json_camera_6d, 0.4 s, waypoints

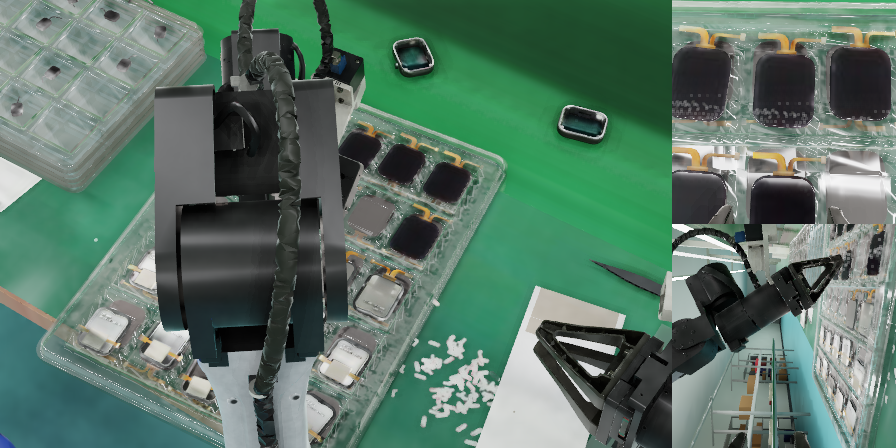R 161 89 855, -78 -49 40, 8 56 83, 24. L -12 -33 1049, 26 7 96, 89 37 -27, 46. Camera 864, 0 -59 -81
{"right": {"position": [0.161, 0.089, 0.855], "rotation": [0.624, -0.674, 0.396, 0.078, 0.557, 0.827], "gripper": 0.024}, "left": {"position": [-0.012, -0.033, 1.049], "rotation": [0.377, -0.925, -0.036, 0.888, 0.372, -0.269], "gripper": 0.046}}

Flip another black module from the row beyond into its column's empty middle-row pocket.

{"right": {"position": [0.161, 0.089, 0.855], "rotation": [0.624, -0.674, 0.395, 0.078, 0.557, 0.827], "gripper": 0.024}, "left": {"position": [-0.012, -0.018, 1.059], "rotation": [0.373, -0.928, 0.013, 0.889, 0.354, -0.290], "gripper": 0.047}}
